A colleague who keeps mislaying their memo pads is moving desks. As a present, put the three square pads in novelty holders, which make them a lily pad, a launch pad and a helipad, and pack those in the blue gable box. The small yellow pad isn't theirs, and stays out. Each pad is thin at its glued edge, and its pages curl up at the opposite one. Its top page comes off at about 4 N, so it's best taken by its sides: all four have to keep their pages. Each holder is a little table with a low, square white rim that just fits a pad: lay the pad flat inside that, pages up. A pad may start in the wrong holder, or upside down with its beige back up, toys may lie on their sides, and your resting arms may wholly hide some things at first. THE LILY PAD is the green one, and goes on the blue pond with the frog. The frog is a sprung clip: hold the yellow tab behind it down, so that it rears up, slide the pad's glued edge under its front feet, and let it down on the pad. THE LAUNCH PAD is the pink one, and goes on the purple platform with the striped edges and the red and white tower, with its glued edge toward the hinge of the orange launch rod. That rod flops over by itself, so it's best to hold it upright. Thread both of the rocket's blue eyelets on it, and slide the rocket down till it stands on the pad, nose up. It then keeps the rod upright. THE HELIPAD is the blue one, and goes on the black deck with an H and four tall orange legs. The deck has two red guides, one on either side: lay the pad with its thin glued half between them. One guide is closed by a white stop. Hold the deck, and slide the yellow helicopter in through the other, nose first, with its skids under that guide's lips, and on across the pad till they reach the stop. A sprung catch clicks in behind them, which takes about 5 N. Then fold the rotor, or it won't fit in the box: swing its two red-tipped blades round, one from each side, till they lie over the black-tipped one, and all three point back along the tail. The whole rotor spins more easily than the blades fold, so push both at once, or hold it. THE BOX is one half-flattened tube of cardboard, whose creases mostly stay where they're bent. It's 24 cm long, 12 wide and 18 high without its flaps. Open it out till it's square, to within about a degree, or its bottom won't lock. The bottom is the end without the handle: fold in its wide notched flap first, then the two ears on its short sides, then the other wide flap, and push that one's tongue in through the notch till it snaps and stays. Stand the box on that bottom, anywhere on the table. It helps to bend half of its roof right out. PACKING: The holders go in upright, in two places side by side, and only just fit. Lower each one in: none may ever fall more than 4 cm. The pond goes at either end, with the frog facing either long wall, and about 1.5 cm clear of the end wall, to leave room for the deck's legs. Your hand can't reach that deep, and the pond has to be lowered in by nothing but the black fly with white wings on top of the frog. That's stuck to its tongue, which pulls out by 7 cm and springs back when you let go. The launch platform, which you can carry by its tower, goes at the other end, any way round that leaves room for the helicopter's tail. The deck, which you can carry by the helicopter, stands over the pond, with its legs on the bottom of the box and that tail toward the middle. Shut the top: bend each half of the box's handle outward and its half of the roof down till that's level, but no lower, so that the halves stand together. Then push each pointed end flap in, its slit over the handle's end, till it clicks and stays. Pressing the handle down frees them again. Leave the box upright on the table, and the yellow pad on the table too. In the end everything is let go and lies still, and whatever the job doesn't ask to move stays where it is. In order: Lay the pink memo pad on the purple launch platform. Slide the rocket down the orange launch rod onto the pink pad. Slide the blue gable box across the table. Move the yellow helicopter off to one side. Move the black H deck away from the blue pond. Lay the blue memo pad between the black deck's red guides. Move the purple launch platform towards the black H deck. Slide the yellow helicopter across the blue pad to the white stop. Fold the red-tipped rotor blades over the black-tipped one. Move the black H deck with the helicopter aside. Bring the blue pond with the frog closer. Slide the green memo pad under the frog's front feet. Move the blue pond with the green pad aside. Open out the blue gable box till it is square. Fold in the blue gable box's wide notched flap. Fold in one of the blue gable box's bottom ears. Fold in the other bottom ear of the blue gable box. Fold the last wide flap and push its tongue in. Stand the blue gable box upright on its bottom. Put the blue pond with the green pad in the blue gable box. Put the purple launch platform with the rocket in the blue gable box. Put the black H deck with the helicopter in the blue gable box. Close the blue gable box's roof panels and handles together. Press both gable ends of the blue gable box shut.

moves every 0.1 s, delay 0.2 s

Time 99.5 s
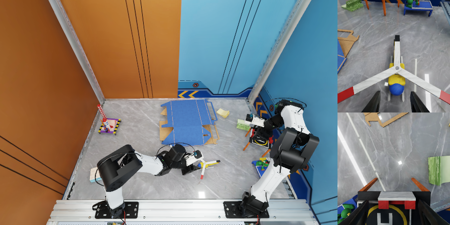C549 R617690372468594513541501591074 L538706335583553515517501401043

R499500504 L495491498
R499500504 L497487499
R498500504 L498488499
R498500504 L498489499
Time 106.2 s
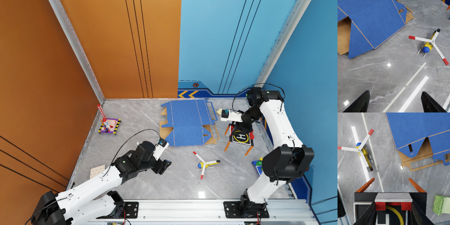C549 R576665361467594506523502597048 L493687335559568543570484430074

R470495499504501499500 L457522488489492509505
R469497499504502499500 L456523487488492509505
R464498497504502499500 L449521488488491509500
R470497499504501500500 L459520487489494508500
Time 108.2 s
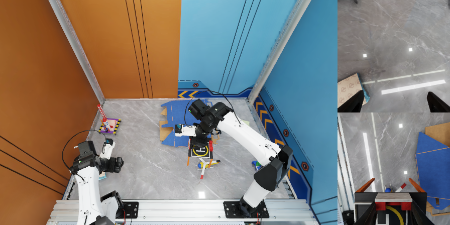C549 R523668344469595500512503599048 L427692333516588545598490485089

R461505506505500503500 L474508490490493502500
R458505507505500503500 L472508490490491503500
R451508506505499503500 L466508491490488503500
R460506507505500503500 L474508493491491502500
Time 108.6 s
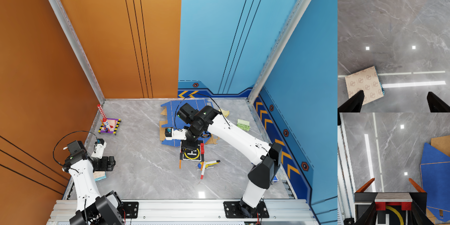C549 R513670341469595500509503600048 L416693332510591540599491496089

R463512506505499504500 L477509493491490502500
R465516507505498504500 L479509493491488503500
R462520507505497504500 L477510493490486503500
R467521507504497503500 L481509493491487502500
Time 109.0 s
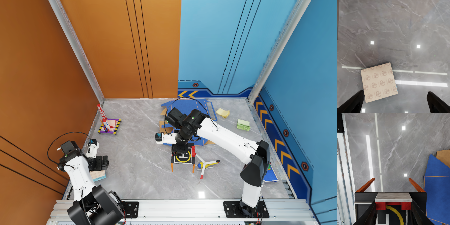C549 R503673339469595499505503600048 L408695332503593536600494506089

R474523507504498503500 L485509494491487502500
R483521509504499503500 L489509494492487502500
R487521510504499503500 L491509494492488501500
R488517511504499503500 L493510494492489500500
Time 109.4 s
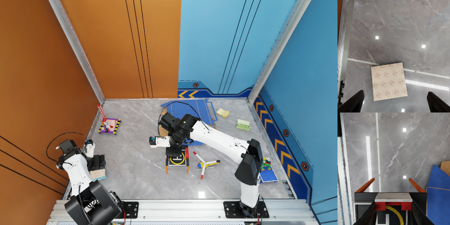C549 R496680338469595498501502600048 L403697331496595531598498517089

R487514511504499503500 L496510494493491500500
R488512511504499503500 L497509494493492500500
R489513510504499503500 L498508494494493500500
R490513509504499502500 L499509493493494499500
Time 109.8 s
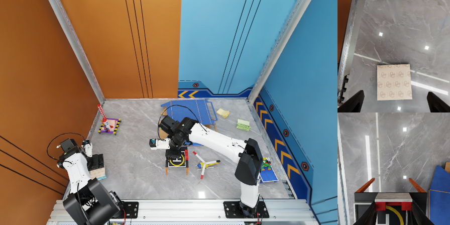C549 R496684338469595498501502600048 L400698331491596528596501526089

R490513509504500502500 L501509493494496498500
R490511509504500503500 L502508493494497498500
R490511509504500503500 L502507493494498498500
R491508508503500503500 L503507493494498498500
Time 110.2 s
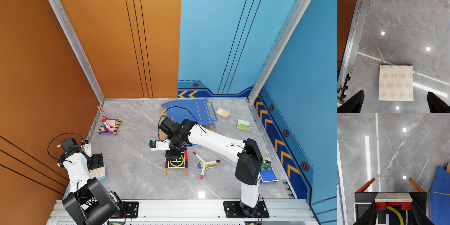C549 R495687338468595498501502600048 L399698331489596527595503530089

R490503509504500503500 L503507493495499498500
R490502509504500503500 L503507493495499498500
R490502509504500503500 L503507493495499498500
R490503509504500503500 L503507493495499498500
R491503508503500502500 L503507493495499498500
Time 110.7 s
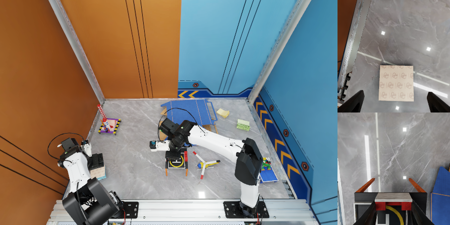C549 R495689338468595498501502600048 L399698331489596526595503531089

R492503508503500502500 L503507493495499498500
R492503508503500502500 L503507493495499498500
R492503507503500502500 L504506494495499498500
R492503507503500502500 L504504495497499498500
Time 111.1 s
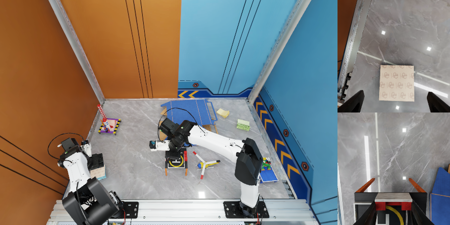C549 R495688339468595499501502600048 L399699331489596525595503531089

R492503508503500502500 L504503496497499498500
R492503507503500502500 L503503496
R492503507503500502500 L503503496
R492503508503500502500 L503502496
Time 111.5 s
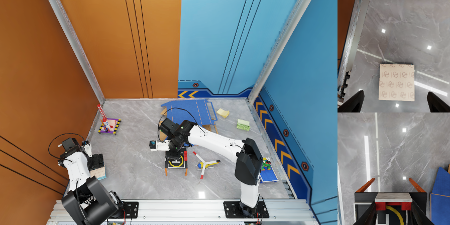C549 R495688339468595499501502600048 L399699331489597523595503532089

R492503508503500502500 L503502496
R492503507503500502500 L503502497
R492503507503500502500 L503502497
R492503508503500502500 L503502497
R492503507503500502500 L502502497
R492503507503500502500 L502502497
R492503508503500502500 L502502497
R492503507503500502500 L502501497
R492503507503500502500 L502501498
R492503507503500502500 L502501498
R492503508503500502500 L502501498
R492503508503500502500 L502501498
R493503507503500502500 L502501498
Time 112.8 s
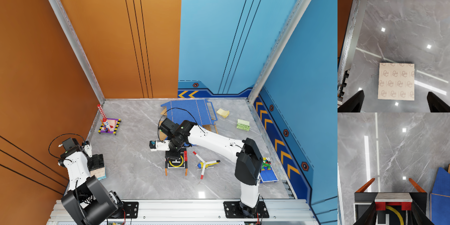C549 R495688339468595499501502600048 L399700330489597522595503532089

R494504506 L501501498
R494504506
R495504505
R495503505
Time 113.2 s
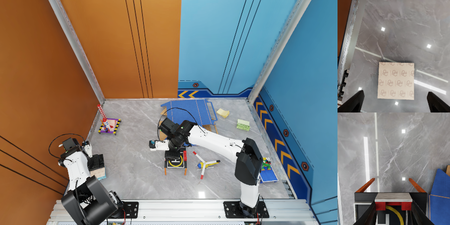C549 R494688339467594499501501600048 L399700330490597522595503532089

R495503505
R495503505
R495503505
R495503505
R497503503
R498503501
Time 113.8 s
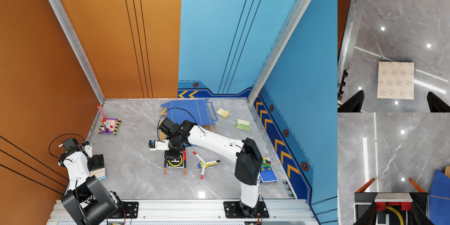C549 R494689340466594501501500600048 L400700330490597521595502532089

R499501501
hold
hold
R498502499500499499525 L500495502494500498500
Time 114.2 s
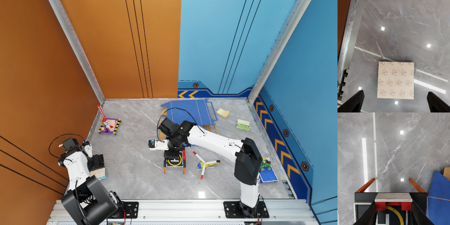C549 R493689340466594501501499600048 L400700330490597521595502532089

R497502498500499499525 L499490503488500496500
R497501499500499500516 L498496505484500495500
R498500499 L499505503484500495500
R498500499 L502511497485499495500
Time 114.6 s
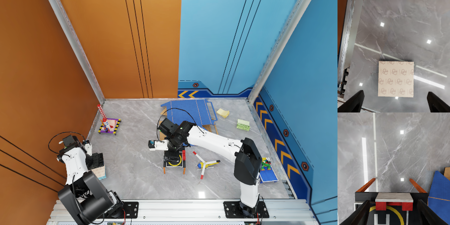C549 R493689340466594501501499600071 L399699331493599515595502531089

R498500499 L503509495488498496500
R500493499 L501502497494498498500
R501485499 L500498499
R502476499 L501497499
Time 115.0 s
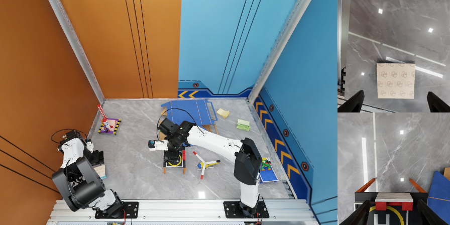C549 R493689340466594501501499600072 L399702332498600501595501530089

R503471499 L501498500
R504472499 L500498500
R506482497 L500498500
R506484497 L500498500
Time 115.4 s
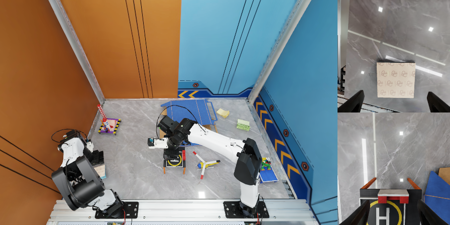C549 R493684341465594502501498600072 L399702332499600500595501531089

R505485497 L500498500
R504482498 L500498500
R503482499
R504485499
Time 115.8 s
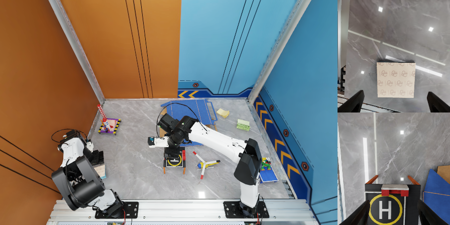C549 R494681340466594501500499600072 L399702332499600500595501531089

R504486498
R503486498
R503488499
R502489499
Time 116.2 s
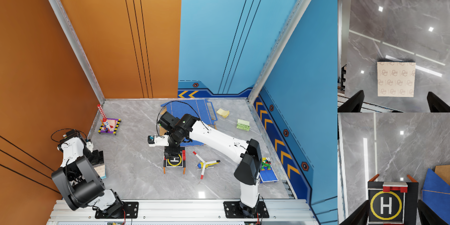C549 R494678340466594501500499600072 L399702331499600500595501532089

R502493499
R502494500
R501494500
R501493500
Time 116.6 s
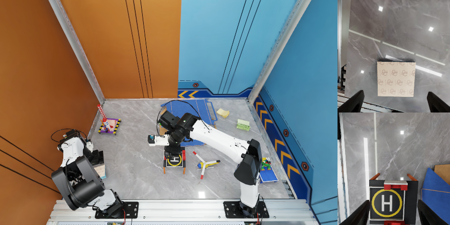C549 R494676339466594501500499600072 L399702331499600500595501532089

R501493500
R501494500
R500493500
R500493500
R500493500
R500493500
R500493501
R500495501
R501498500
hold
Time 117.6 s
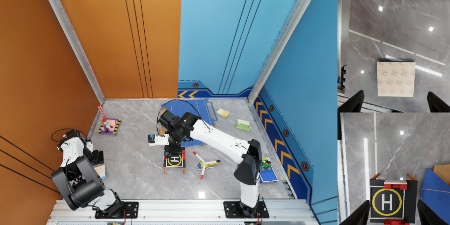C549 R494675339466594501500498600072 L399702331499600500595501532089

hold
L500510500499501501500
L500519499
L501520498
L501523497
L501521498
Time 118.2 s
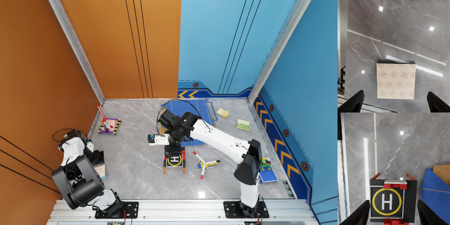C549 R494675339466594501499498600072 L399704332498600499595502531089

L500519498
L501518498
L500516498
L501516498
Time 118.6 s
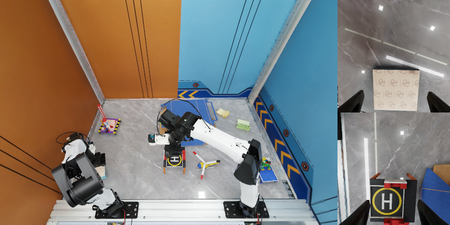C549 R494675340466594501500499600072 L399709331498600499595502531089

L501515497
L501514497
L501514497
L502512496
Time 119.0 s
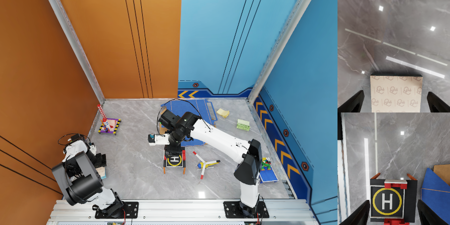C549 R494675339466594501499499600072 L399712332498600499595502531089

L502510496
L502507496
L502507496
L503507495
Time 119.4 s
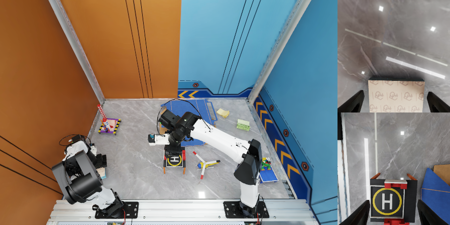C549 R494675339466594501499499600072 L399713332498600499595502531089

L503506495
L503506494
L503506494
L503506494
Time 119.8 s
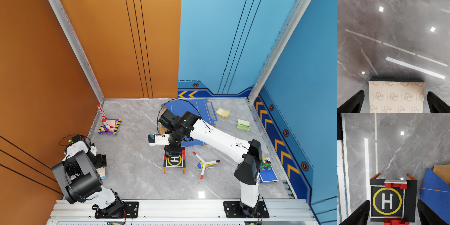C549 R494675339466594501499499600072 L398714332497600500595503531089

L503506494
L503506494
L503505495
L501503497
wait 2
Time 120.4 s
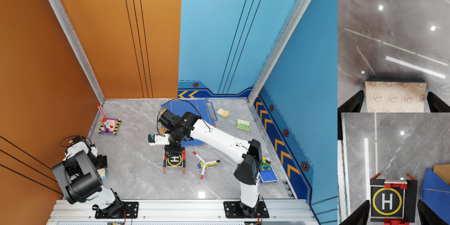C549 R494675339466594501499499600072 L399715331498600499595502531089

L500500500500500500495
L500500500500500500495
L500500500500500500495
L500500499500500500495
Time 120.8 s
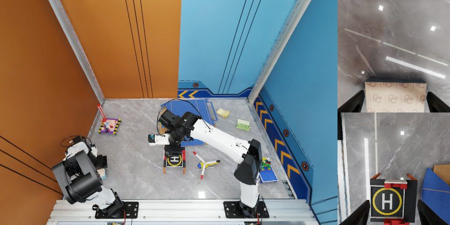C549 R494675339466594501499499600072 L399715331498600499595502531087

L500500499500500500495
L500500499500500500495
L500500500500500500495
L500500500500500500495
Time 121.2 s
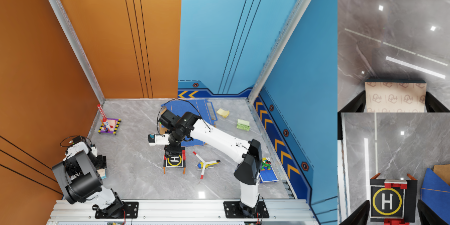C549 R494675339466594501499499600072 L399715331498600499595502531080

L500500500500500500495
L500500500500500500495
L500500500500500500495
L500500500500500500495
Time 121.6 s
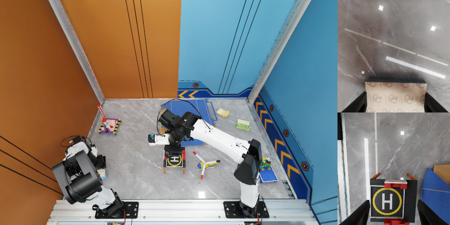C549 R494675339466594501499499600072 L399715331498600499595503531075

L500500500500500500508
hold
hold
hold
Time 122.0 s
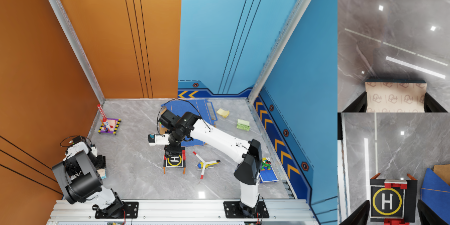C549 R494675339466594501499499600072 L399715331498600499595503531075

R500495500500506504500 L501486500501500500500
R501491500500512509500 L501472500502499500500
R503486500499518514500 L504461501510498501500
R503477501500521519500 L506453505519497502500
R501470503501522522506 L515453506524497501500
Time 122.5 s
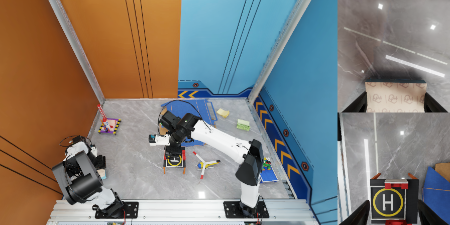C549 R496676339465594501505500600072 L400713331498600499595502531075

R500471503500522523506 L523458505525498497500
R500474503499521523505 L533465505523500493500
R501476503498521523500 L537468506522500491500
R499479504499516519500 L531475507518500491500
